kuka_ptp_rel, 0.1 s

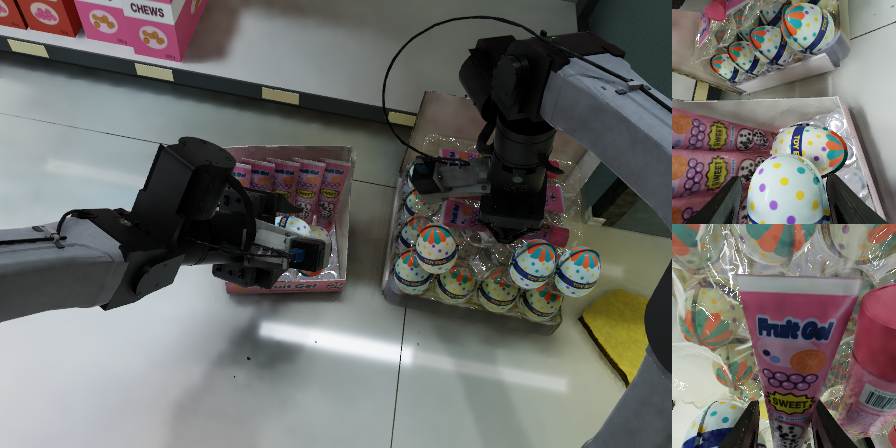R joints 13 107 88 -78 12 -60, 320 -271 114, -6 -23 -97, 96 -28 1, 37. L joints -38 99 50 9 20 65, 317 -7 85, 36 -71 -60, -79 11 -60, 61. Camera -29 11 700, 51 -10 -86, -4 -99 10

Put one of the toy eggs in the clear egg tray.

R: PTP_REL {A1 -0.07, A2 -0.01, A3 -0.01, A4 0.01, A5 -0.15, A6 -0.08}
R: GRIP(25.9)
L: PTP_REL {A1 0.05, A2 0.03, A3 0.08, A4 -0.16, A5 0.16, A6 0.10}
L: GRIP(49.7)
